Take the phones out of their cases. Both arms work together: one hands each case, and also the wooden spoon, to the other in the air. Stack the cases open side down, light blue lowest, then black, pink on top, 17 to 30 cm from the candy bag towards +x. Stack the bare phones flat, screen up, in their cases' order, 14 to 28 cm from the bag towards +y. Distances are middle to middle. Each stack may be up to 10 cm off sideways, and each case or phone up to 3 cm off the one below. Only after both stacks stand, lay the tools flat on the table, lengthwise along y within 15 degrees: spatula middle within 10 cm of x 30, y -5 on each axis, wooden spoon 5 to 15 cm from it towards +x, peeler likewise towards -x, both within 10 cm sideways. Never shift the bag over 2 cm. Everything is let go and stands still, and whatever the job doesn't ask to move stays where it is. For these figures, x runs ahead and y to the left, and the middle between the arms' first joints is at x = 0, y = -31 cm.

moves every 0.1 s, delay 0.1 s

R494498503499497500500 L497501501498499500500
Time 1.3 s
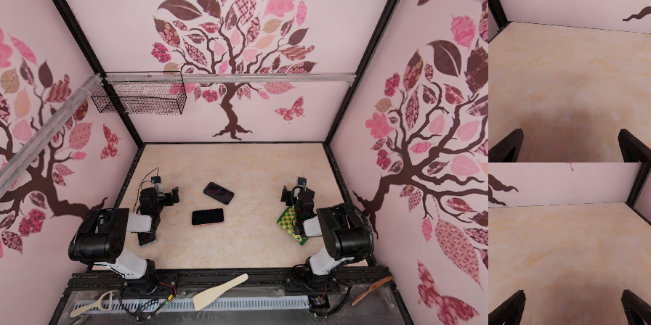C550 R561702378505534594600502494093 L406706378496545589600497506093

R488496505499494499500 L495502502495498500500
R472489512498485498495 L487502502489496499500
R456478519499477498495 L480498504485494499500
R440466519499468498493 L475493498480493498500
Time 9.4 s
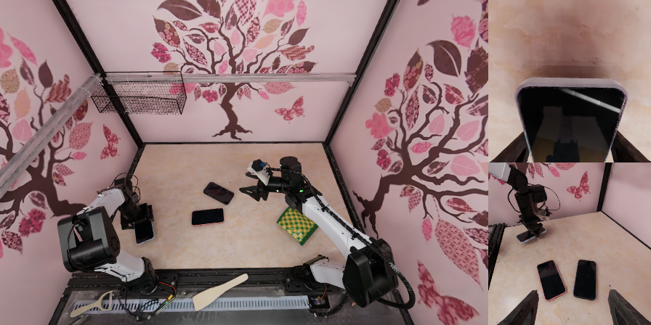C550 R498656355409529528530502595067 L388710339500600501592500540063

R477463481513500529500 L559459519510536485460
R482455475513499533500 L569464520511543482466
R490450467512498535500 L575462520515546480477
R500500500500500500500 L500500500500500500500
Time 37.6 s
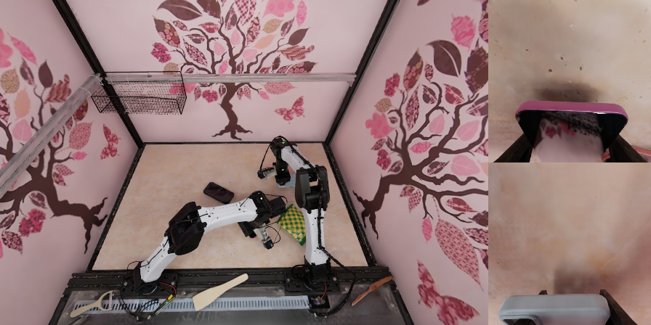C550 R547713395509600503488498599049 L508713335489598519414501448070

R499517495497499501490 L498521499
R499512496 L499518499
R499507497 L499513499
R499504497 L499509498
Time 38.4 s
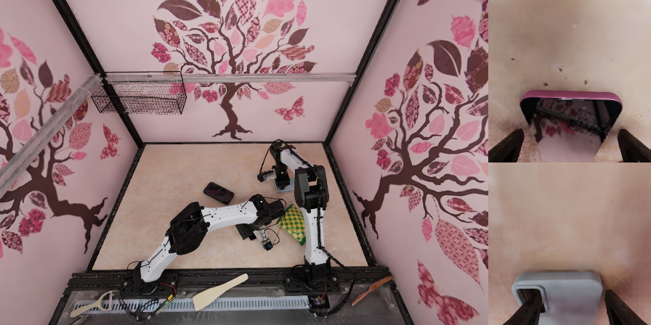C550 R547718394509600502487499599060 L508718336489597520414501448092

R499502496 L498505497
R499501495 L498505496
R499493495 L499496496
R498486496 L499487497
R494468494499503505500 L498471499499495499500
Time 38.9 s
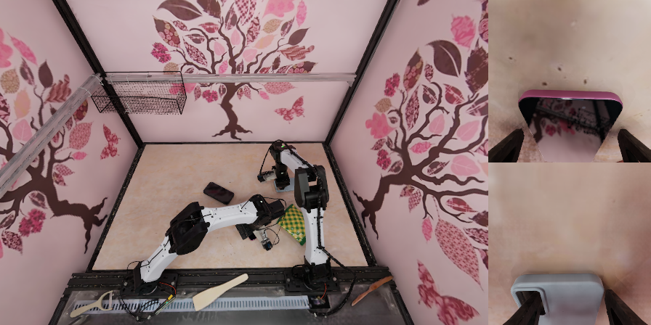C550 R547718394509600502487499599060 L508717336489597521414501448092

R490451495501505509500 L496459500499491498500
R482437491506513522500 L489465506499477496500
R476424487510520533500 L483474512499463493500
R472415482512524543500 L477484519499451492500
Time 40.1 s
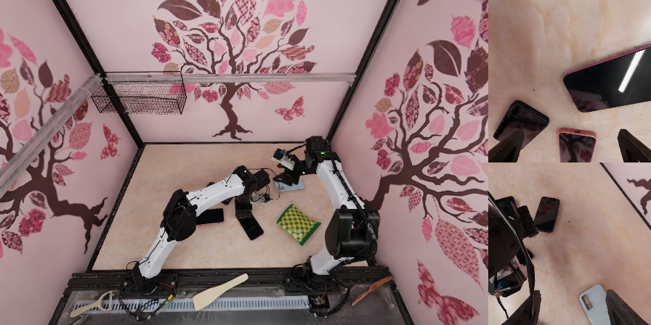C550 R533665373429563532536493593063 L495703354488599513518515403092

R481443468504494533500 L481500518499438490500
R486461481503494522500 L480502517499438491500
R491476489501496515500 L480502517498437492500
R493482493501497510500 L481502517499437492500
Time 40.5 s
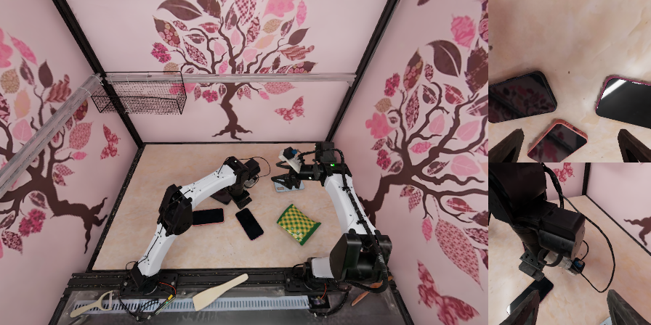C550 R529652365415541532535500594065 L488702362491599509570513430092

R495484494502498507500 L480503516498437492500
R496485494502498506500 L478505514497437493500
R496485494502498505500 L478505514497438493500
R496486494502498505500 L478504515497438494500
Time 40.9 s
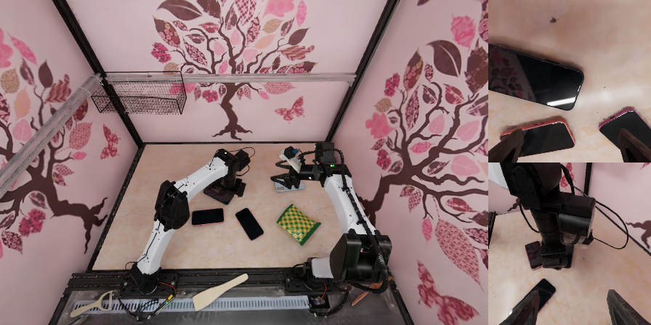C550 R528651364413539532535501594065 L481700369493600506598508482092

R497486494502498505500 L478504514497438494500
R497486494502498505500 L477505513496437494500
R497486494502498505500 L476505512496437495500
R497487494502498505500 L477507511495440495500
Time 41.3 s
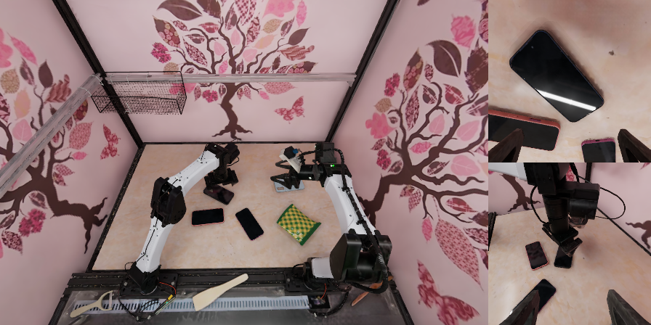C550 R528651364413539532535502594065 L473699376496600504592502540092

R496487494502498505500 L479510510495443495500
R497488495502498504500 L486523504495457496500
R497490496502498503500 L493534500495470497500
R498492496502498503500 L499538496495482498500
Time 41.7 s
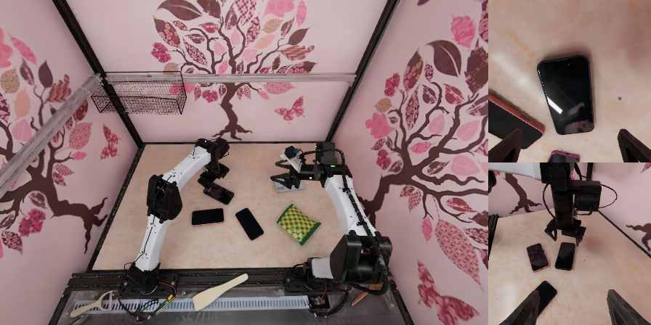C550 R528650364412537531534502594065 L465701381498600502561500579092

R498492497502499503500 L503532497497489498500
R498492497502499503500 L505521498499494498500
R498492497501499502500 L504515497498496498500
R498492496501499502500 L503511496498497498500
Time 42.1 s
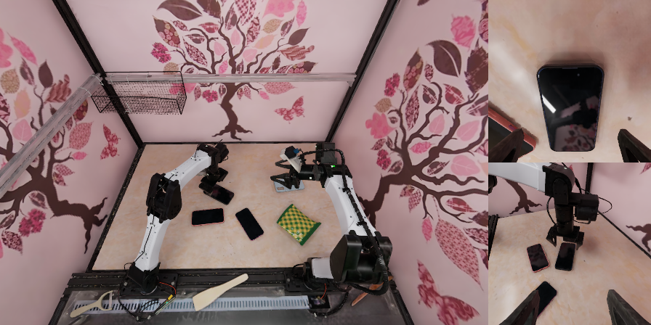C550 R528650364412537531534501594065 L465707381498600500553501585092

R498492496501499502500 L502509495497497499500
R498492496501499502500 L502509494497498499500
R498492496501499502500 L502509493497498499500
R498492496501499502500 L502509493497498499500
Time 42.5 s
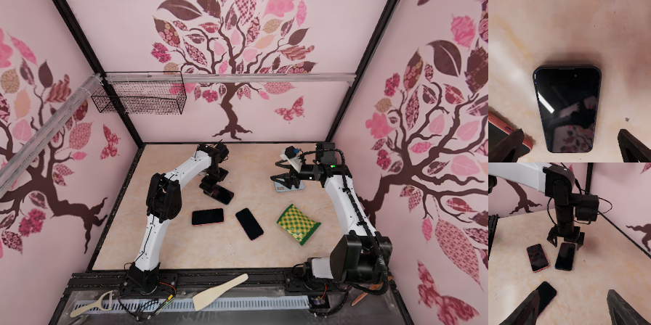C550 R528650364412537531534501594065 L465708381498600501553500585092

R498492497501499502500 L501509493496498499500
R498494497 L501508493496498499500
R499496499 L501508493496498499500
R499497499 L502508492496498499500
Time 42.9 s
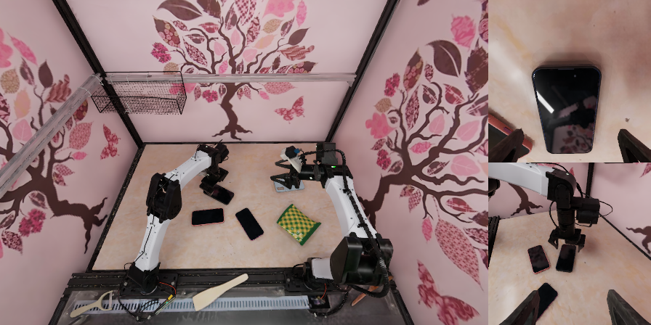C550 R527649363412535531534501594065 L465708381498600501553500585092

R499497500 L502508492496498499500
R499497500 L501508493497498500500
R499497500 L500508493497498500500
R499497500 L500507494497498500500
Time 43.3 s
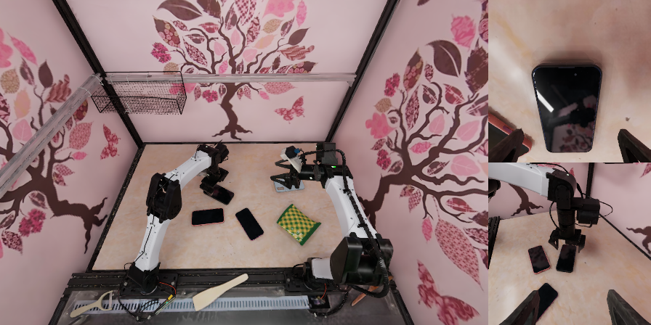C550 R527649363412535531534501594065 L466708381499600501552500585092

R499498500 L500507495497499500500
R499498500 L500506495
R499497500 L500506495
R500498500 L500506495
R500498500 L500506495
R500498500 L501506495
R499498500 L501506495
R499498500 L501506495
R499498500 L500506495
R500498500 L501506495
R500498500 L501508495
R500498500 L502511496
R500498500 L502514496
R500498500 L502516496
R500498500 L502516496
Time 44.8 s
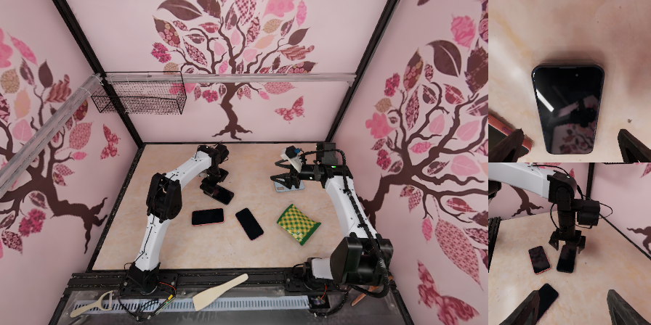C550 R527648363412535531534502594065 L466709381499600500552500585092

L502516496
L502516496
L503515496
L503516496
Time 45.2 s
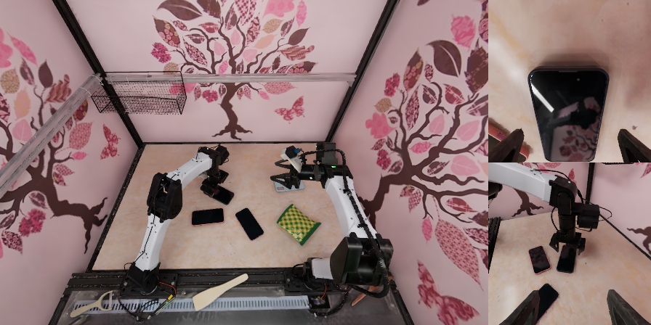C550 R527648363411535531533502594065 L466712381499600500552501586092

L503516496
L502516495
L502516496
L502516496
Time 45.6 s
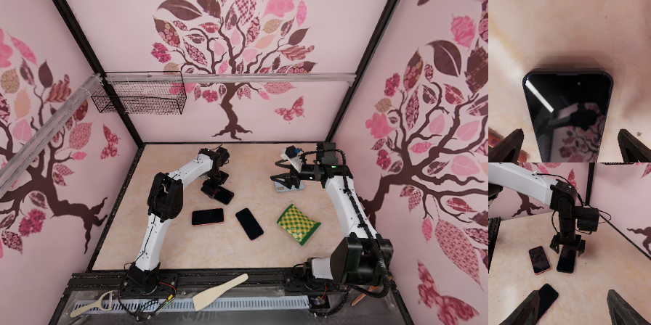C550 R527648363411535531533502594065 L466714381499600500552501586092

L502515496
L501516495
L501516496
L501516495
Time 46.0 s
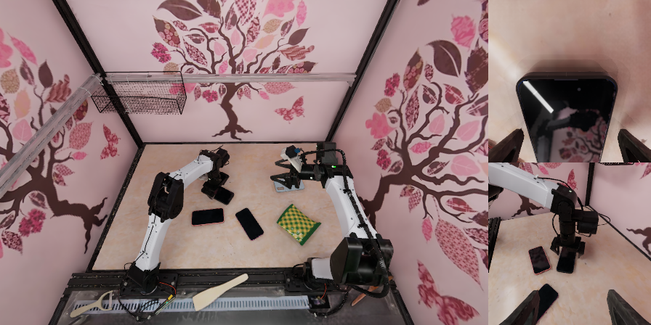C550 R527648363411535531533501594065 L466717381499600500552501586092

L502516496
L502516496
L502515496
L501516495
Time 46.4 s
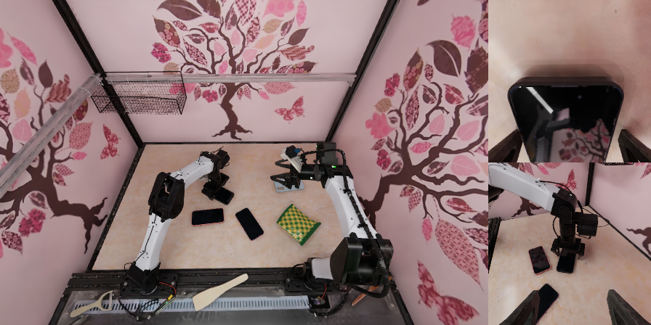C550 R527648363411535531533501594065 L466719381499600500552501586092

L500500500500500500500
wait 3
L500500500500500500460
L500500500500500500460
L500501500500500500460
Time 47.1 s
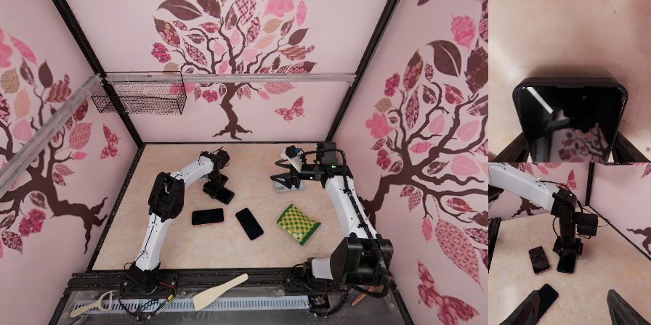C550 R527648363411535531533501594065 L466719381499600500552500586074

L500501499500500500460
L500501499500500500460
R496502502501499500500 L500493499
R492504503 L500486499
R481509506504500501500 L501467499499502500490
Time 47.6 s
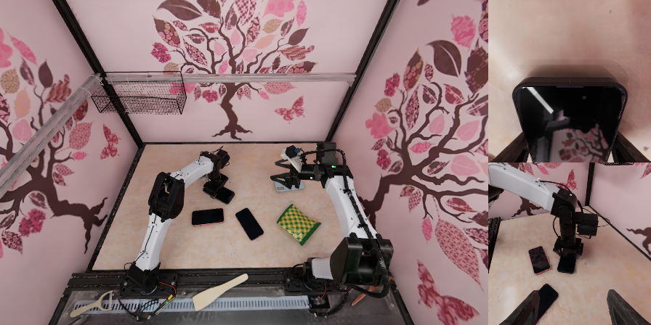C550 R527648363411535531533501594065 L466718381499600501552500586074

R471515508505500501500 L502450499500504498490
R461518507506501503500 L504445492500515494490
R457515510508503505500 L504448481498526490490
R456507506510505509500 L507449472499538486490
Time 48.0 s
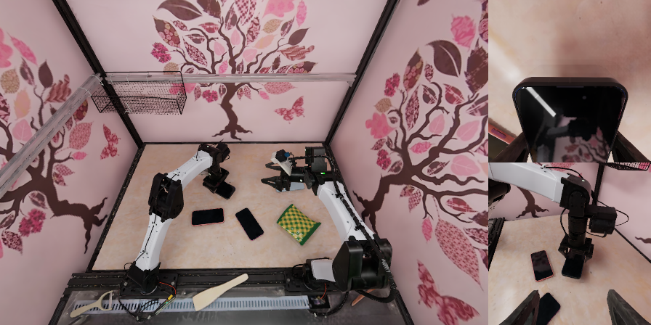C550 R516652361409531527528498596065 L468708382502600501557498582074

R456498502511506512500 L511444471502545480490
R458487494511506517500 L512443470507550477490
R460478487511506521500 L513445470509552475490
R466471477509504526500 L513448470513553474490
